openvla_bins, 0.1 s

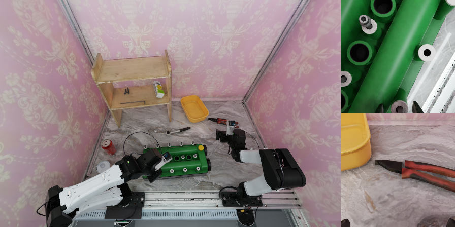R 355 114 934, -3 -42 91, 100 -1 3, 95. L -62 298 741, 38 38 85, 55 65 -53, 30. Camera 885, 0 -63 -77

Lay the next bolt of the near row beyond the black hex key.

128 128 128 128 128 128 255 128 128 128 128 128 128 81
